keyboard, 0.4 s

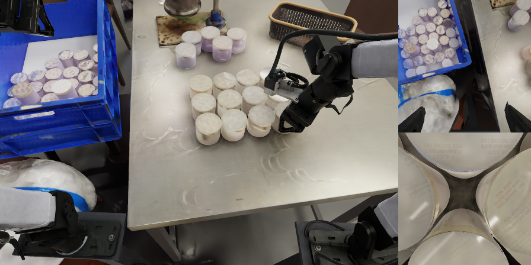R 222 535 392, -24 96 17, 60 1 80, 65. L -316 252 388, 1 86 51, 100 2 -6, 92. Camera 565, -2 83 55, 100 3 0

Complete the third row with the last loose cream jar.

R> a1 r1 z26
